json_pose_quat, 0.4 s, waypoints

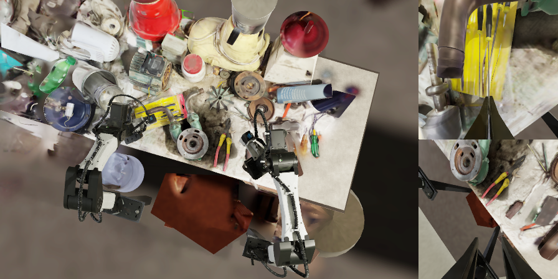R 280 -123 179, -9 40 -91, 73 -60 -33, 38. L 311 321 24, 33 -16 -93, -76 -64 -16, 2. Camera 153 -19 1449, 13 4 -99, 29 -96 0
{"right": {"position": [0.280, -0.123, 0.179], "rotation": [0.203, -0.894, -0.398, -0.040], "gripper": 0.038}, "left": {"position": [0.311, 0.321, 0.024], "rotation": [0.001, 0.885, -0.427, 0.185], "gripper": 0.002}}

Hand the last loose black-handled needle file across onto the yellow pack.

{"right": {"rotation": [0.204, -0.893, -0.399, -0.040], "gripper": 0.039}, "left": {"position": [0.335, 0.320, 0.024], "rotation": [-0.043, 0.898, -0.409, 0.155], "gripper": 0.000}}
